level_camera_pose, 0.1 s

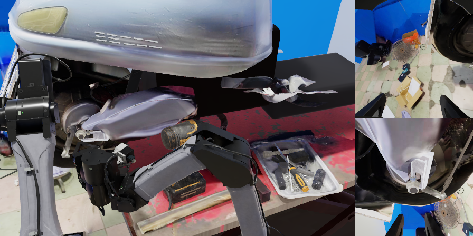R -248 639 795, -42 3 91, 6 100 0, 31. L -365 472 690, -66 47 59, 75 51 43, 79. Camera 884, 0 56 83, 100 0 0
R438660449458503591506600500031 L409618422434547559575551543079

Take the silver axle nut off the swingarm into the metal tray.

R437658454465500594501600500030 L413620429446553565583546531079
